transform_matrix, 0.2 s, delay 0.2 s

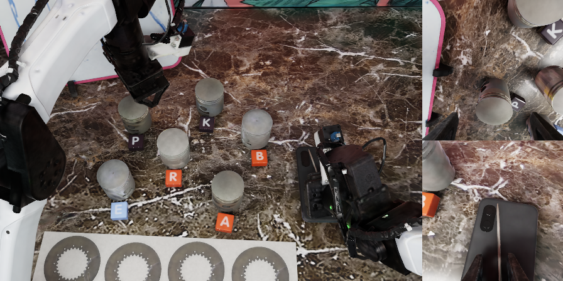R 295 -180 27, 65 14 -75, 20 -98 -1, 24. L 448 146 106, 5 -2 -100, -83 -56 -3, 78. Camera 5 0 713, 48 2 -88, 1 -100 -2
right matrix: 0.737 0.200 0.646 0.295 0.146 -0.980 0.138 -0.180 0.660 -0.007 -0.751 0.027; gripper: 0.024
left matrix: 0.554 -0.831 0.053 0.448 -0.831 -0.556 -0.019 0.146 0.045 -0.033 -0.998 0.106; gripper: 0.078

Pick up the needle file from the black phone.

right matrix: 0.751 0.207 0.627 0.289 0.157 -0.978 0.135 -0.185 0.641 -0.003 -0.767 0.016; gripper: 0.025
left matrix: 0.536 -0.843 0.053 0.447 -0.843 -0.537 -0.013 0.146 0.040 -0.038 -0.999 0.105
